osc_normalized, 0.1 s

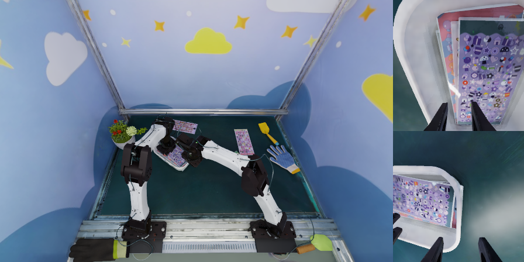R 317 89 105, 29 13 -95, -57 -78 -28, 43. L 383 221 73, 0 -1 -100, 74 -68 1, 30. Camera -123 65 893, 64 -1 -77, 0 -100 1

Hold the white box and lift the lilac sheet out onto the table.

[0.000, 0.002, 0.001, 0.000, 0.000, 0.000, 0.06, 0.000, 0.000, 0.000, 0.000, 0.000, 0.000, 0.38]
